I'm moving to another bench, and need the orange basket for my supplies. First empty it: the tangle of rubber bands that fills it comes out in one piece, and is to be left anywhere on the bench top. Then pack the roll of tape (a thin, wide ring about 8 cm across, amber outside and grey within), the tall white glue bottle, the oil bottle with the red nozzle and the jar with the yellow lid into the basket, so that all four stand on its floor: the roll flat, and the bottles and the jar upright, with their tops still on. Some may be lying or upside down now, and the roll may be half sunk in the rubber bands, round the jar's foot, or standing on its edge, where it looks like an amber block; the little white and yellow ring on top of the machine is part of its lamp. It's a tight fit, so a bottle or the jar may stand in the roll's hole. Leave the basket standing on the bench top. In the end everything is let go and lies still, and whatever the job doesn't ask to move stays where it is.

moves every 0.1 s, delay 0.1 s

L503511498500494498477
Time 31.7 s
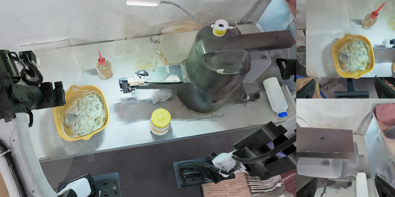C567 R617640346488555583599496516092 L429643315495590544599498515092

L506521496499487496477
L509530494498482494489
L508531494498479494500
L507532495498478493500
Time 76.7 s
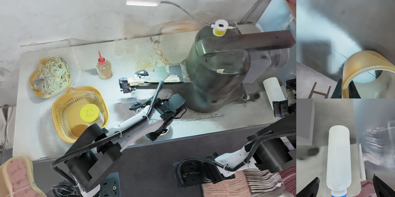C567 R642696333521571567593464509086 L509709305495600506569499573009

L500500500500500500492
L500499500500500500492
L500499500500500500492
L500483501503501497492
L501467501506501493492
L500454502510506493492
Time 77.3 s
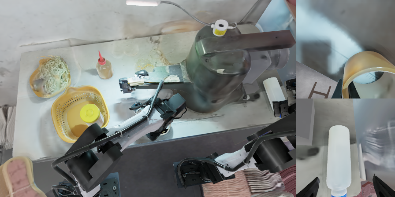C567 R642696333521571567593464509086 L509709305495600506569499573008

L500446504513511494492
L491451503513514497492
L482457502512515500492
L471464500510515501492
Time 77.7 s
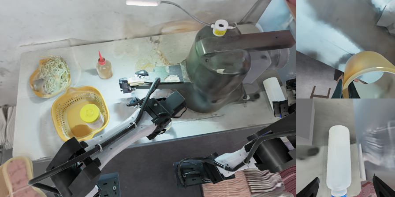C567 R642696333521571567593464509086 L509695305502599516574488566008

L465469500509514502492
L458478500507513503492
L453485501506511504492
L452489501505510503492
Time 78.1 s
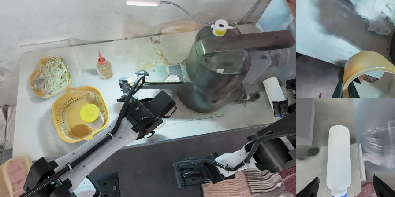C567 R642696333521571567593464509086 L500684305505597525582482555008

L452489501504510503492
L453490501503509503492
L455492501501509502492
L457494501500509502492
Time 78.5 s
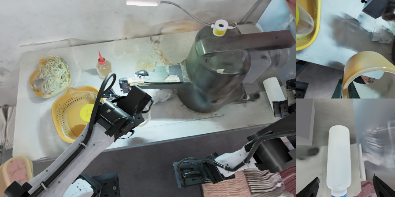C567 R642696333521571567593464509086 L485679307504595530585481550008

L459495501499509501492
L461495502499509501492
L463495503498509500492
L466494507498509500492
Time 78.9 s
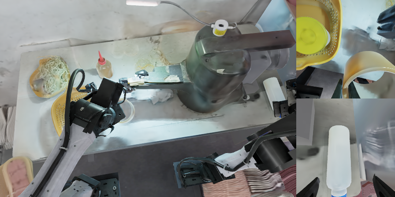C567 R642696333521571567593464509086 L471676310503595530586482548008

L469491512499509499492
L470490515499508499492
L469493515498508500492
L468494513498508500492
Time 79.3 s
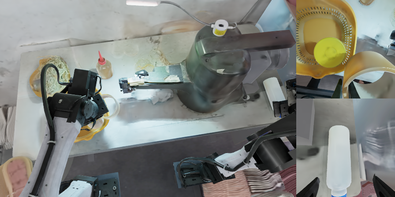C567 R642696333521571567593464509086 L458675313501596527587486547008

L467492514500508500492
L467491514501508500492
L467492514502508501492
L467493515502508502492
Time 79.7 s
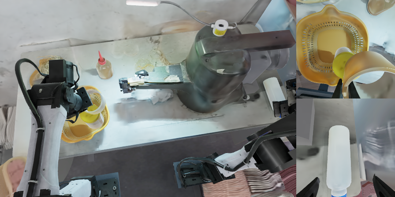C567 R642696333521571567593464509086 L445673318500597525588489545008

L466494515502508502492
L466498516503508503492
L466502516503509504492
L473510513504509505492
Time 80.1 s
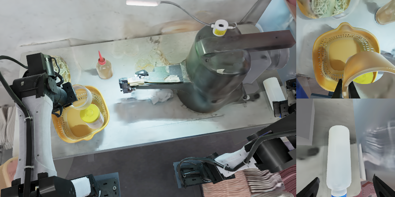C567 R642696333521571567593464509086 L433673322496597525590492542008

L479515509503509505492
L485519502501508504492
L491519495498506502492
L494519495499505501492
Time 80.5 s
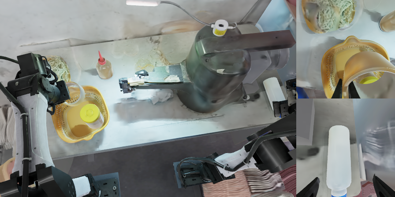C567 R642696333521571567593464509086 L426676327493595530594496535008

L496518496500504502492
L497518495500503502492
L497515494500503502492
L497512494500503502492
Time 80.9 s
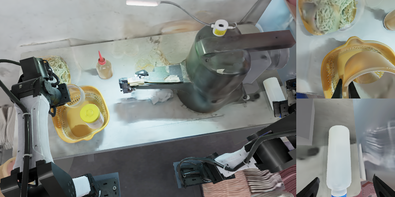C567 R642696333521571567593464509086 L425681328492595531595498532008

L498511494501503502492
L498510494501502502492
L498509493501502502492
L498504494
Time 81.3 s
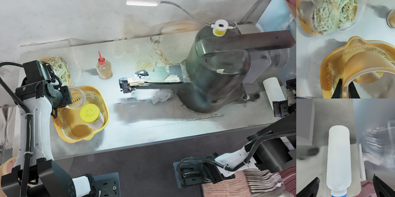C567 R642696333521571567593464509086 L424685328491594531596500530008

L499501494
L499499494
L499499494
L499499494
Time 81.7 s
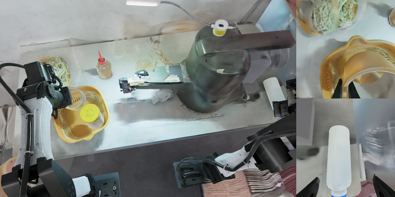C567 R642696333521571567593464509086 L424686328490595531596500529008

L499499494
L499499496
L499500497
hold
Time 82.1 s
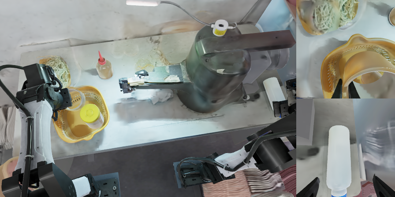C567 R642696333521571567593464509086 L424685326490594532596501528008

hold
hold
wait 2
L499514501496500499492
L498529501491499497492
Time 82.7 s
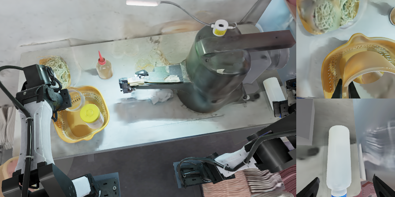C567 R642696333521571567593464509086 L424685326489594532596501528008

L499541499486499495492
L500546497483499495492
L501535497487500496492
L501528497490500497492
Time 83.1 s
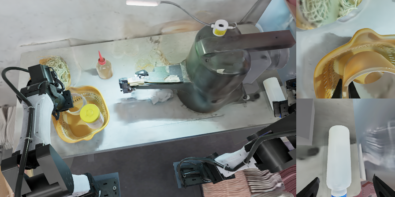C567 R642696333521571567593464509086 L423696326493597521596500529008

L502524498491500498492
L502524498491500499492
L502520499492500499492
L502517500494500500492
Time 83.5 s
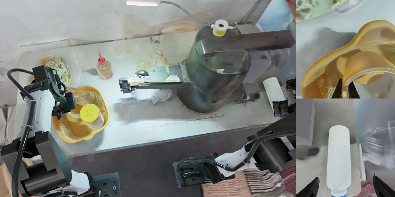C567 R642696333521571567593464509086 L423702325496599514596500529008

L502515501494500501492
L503515501494500501492
L503516500493500501492
L504515501494501501492
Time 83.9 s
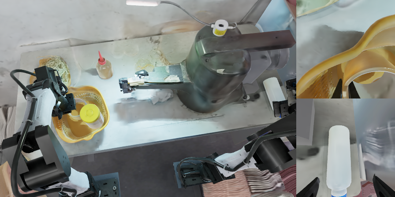C567 R642696333521571567593464509086 L423705325496599510596501529008

L504514502495500502492
L504511503496500501492
L504509502496500501492
L503507501496500501492
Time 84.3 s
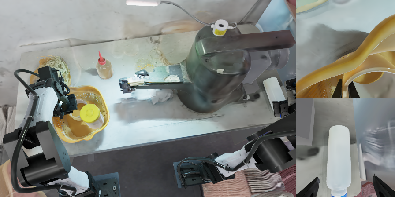C567 R642696333521571567593464509086 L423707325495600507596503528008

L503506501497500501492
L503506502
L504506502
L503504502
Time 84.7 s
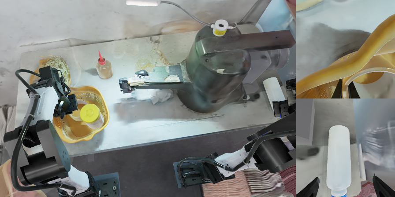C567 R642696333521571567593464509086 L424708325494600506596504528008

L501502502
L501502501
hold
hold
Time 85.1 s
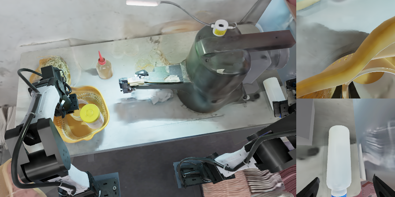C567 R642696333521571567593464509086 L424708325494600505596504528008

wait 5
L500501499499500500518
L500501499499500500518
L500500500500500499514
L499495501
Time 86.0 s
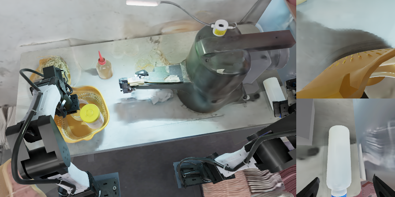C567 R642696333521571567593464509086 L424710325494600503596505528024

L499495501
L499495501
L499480502506500501500
L500466502510500502500
L502454508515502503500
L504451512516503503500
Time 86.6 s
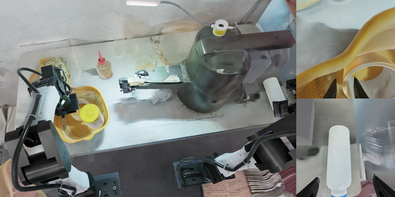C567 R642696333521571567593464509086 L424705325493599508596505528025

L508458519515507502500
L513463527514510502500
L518467531514513501500
L522468532514514500500
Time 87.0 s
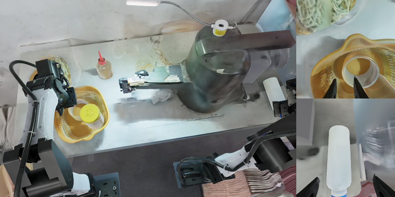C567 R642696333521571567593464509086 L426693330489597521597505524025

L524467532514514499500
L526467533515514498500
L527469535514514497500
L528472535513514497500
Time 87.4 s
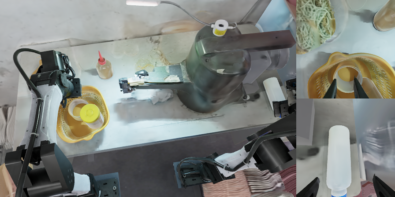C567 R642696333521571567593464509086 L432686339493594534599503512025

L529477536512513497500
L529484536511512497500
L529486535510512497500
L528484533510511497500
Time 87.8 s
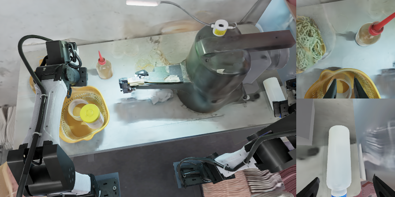C567 R642696333521571567593464509086 L440678350498589546600501501025

L528480534512511497500
L528479534513511498500
L520487524508509498500
L519492522507509499500
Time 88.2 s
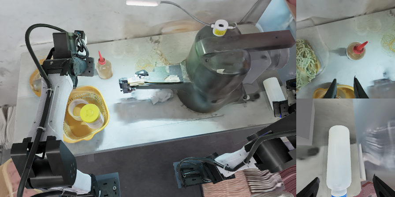C567 R642696333521571567593464509086 L447672360504582557600500493025

L518494523508509499500
L520494524508509500500
L516495517505508500500
L514496516505507500500
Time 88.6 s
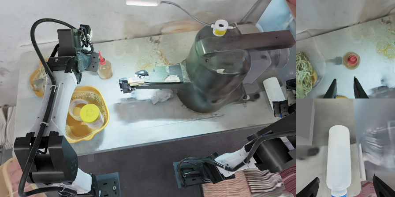C567 R642696333521571567593464509086 L451671366507578562599501487025

L512496516505507500500
L513497516505507500500
L513498514505507500500
L512497513505506500500
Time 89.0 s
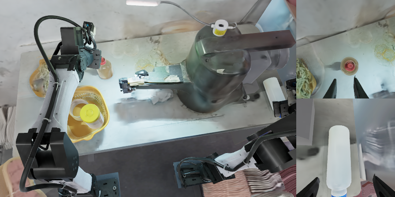C567 R642696333520571567593464509086 L453670370509575565599502483025

L512498512504506500500
L511500512503506500500
L511500512503506499500
L509498510503505499500
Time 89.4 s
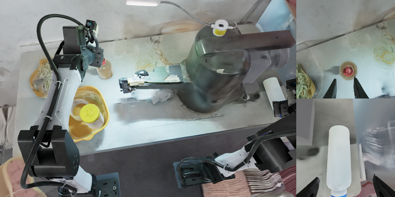C567 R642696333520571567593464509086 L455670372511574567598503481025

L508497508503505499500
L507496507502504500500
L507497506502504500500
L506498506502504500500
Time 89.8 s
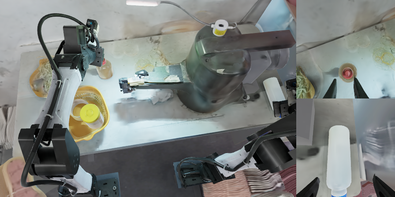C567 R642696333520571567593464509086 L456670373512573568598503479025

L506499505501503500500
L505499505501503500500
L504499503
L502499501
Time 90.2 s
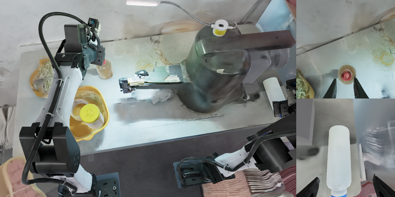C567 R642696333520571567593464509086 L457670374513572568597504477025

hold
hold
hold
L499511502498499500532
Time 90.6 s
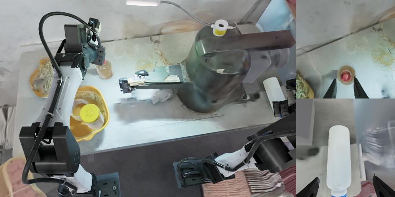C567 R642696333520571567593464509086 L457670374514572568597504476025

L498523503495499500532
L498534503492499500516
L498538501490499500500
L498526500493499500500
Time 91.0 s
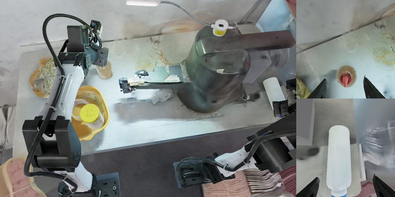C567 R642696333520571567593464509086 L457676376514575564597502476057

L498521499494499500500
L498518499495499500500
L498519499495499500500
L498518498495499500500
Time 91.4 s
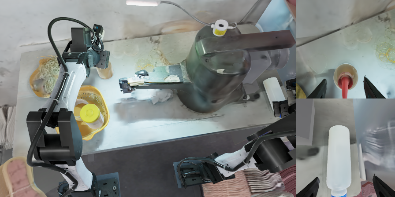C567 R642696333520571567593464509086 L457683376514579560597501476057

L498515498496499500500
L498513498496499500500
L498513497496499500500
L497513498496499500500
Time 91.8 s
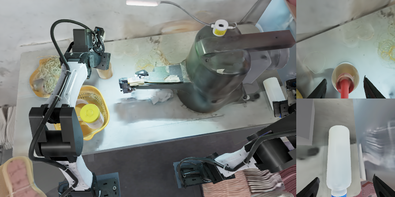C567 R642696333520571567593464509086 L457687376514581557597500476057

L497512498496499500500
L497512498497499500500
L497509497
L497506497
